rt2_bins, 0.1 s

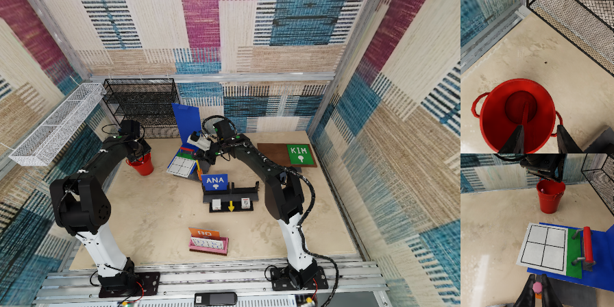R 429 81 189, 7 86 -50, 100 -10 -2, 8. L 506 360 144, 54 26 -80, 63 -76 17, 36. Camera -66 -59 784, 65 -1 -76, -3 -100 -1

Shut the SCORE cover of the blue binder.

0 129 127 123 128 127 128 239 135 114 145 124 109 99 116
